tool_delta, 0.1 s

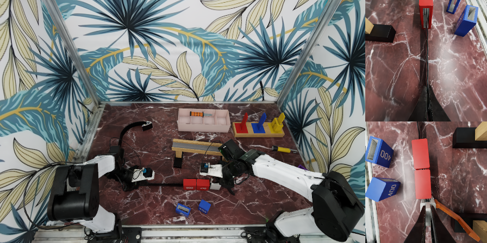R 149 794 320, -42 91 4, 9 0 100, 8. L -155 836 319, 66 75 -1, -2 0 -100, 3. Camera 865, 1 77 63, 100 -1 0

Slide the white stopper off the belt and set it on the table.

R478498489501498501492 L500500500500500500497
